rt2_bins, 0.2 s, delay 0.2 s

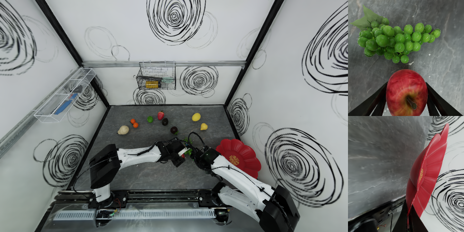R 143 -340 120, 25 -66 -71, 25 -66 71, 4. L 220 -102 48, 22 -41 -89, -86 -51 2, 65. Camera -57 -60 799, 64 -1 -77, -1 -100 0

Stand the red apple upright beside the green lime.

0 128 128 128 128 128 128 255 127 129 142 127 127 128 187
